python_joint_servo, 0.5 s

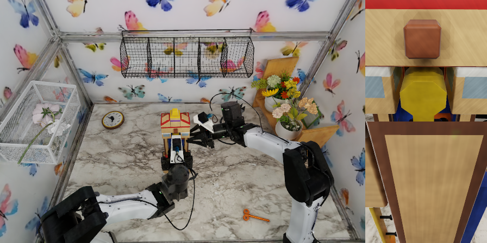R joints 22 112 80 -3 -63 -32, 374 35 195, -4 96 -26, 100 4 -1, 31. L joints -57 85 36 47 -60 -2, 320 82 239, 100 5 0, 5 -100 0, 11. Camera -120 62 867, 65 0 -76, -1 -100 0
right.servo_j([0.377, 1.960, 1.398, -0.046, -1.107, -0.553])
right.gripper.move(0.031)
left.servo_j([-1.002, 1.478, 0.627, 0.826, -1.041, -0.031])
left.gripper.move(0.011)

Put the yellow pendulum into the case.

right.servo_j([0.377, 1.960, 1.398, -0.046, -1.106, -0.551])
right.gripper.move(0.016)
left.servo_j([-0.984, 1.489, 0.637, 0.828, -1.024, -0.030])
left.gripper.move(0.000)
